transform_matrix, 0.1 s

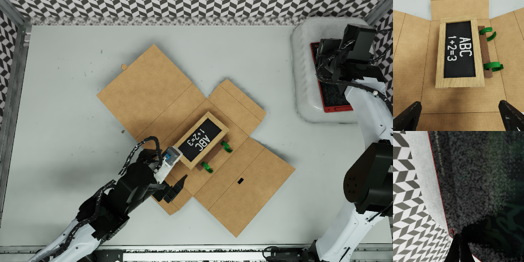R 590 -372 91, 68 -4 -73, -73 4 -68, 0. L 255 68 88, 52 -52 -68, -71 -71 -1, 91. Camera 155 7 851, 25 -1 -97, -1 -100 1
right matrix: -0.053 -0.729 0.682 0.590 -0.999 0.039 -0.035 -0.372 -0.001 -0.683 -0.730 0.091; gripper: 0.000
left matrix: 0.474 -0.707 0.525 0.255 -0.484 -0.707 -0.515 0.068 0.735 -0.010 -0.678 0.088; gripper: 0.091

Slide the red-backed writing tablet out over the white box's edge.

right matrix: -0.046 -0.753 0.656 0.577 -0.999 0.034 -0.031 -0.369 0.001 -0.657 -0.754 0.083
left matrix: 0.474 -0.707 0.524 0.255 -0.485 -0.707 -0.515 0.068 0.735 -0.010 -0.678 0.088; gripper: 0.092
